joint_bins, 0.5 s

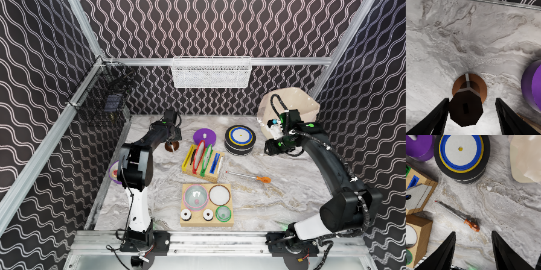R joints 9 87 85 -67 -6 -6, 332 -239 200, 34 16 -93, 27 -96 -7, 52. L joints -10 117 91 -35 -10 -18, 496 242 85, 49 9 -87, 18 -98 0, 67. Camera -130 56 870, 63 1 -77, 1 -100 -1

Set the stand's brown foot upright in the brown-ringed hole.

128 128 128 128 128 128 148 128 128 128 128 128 128 188
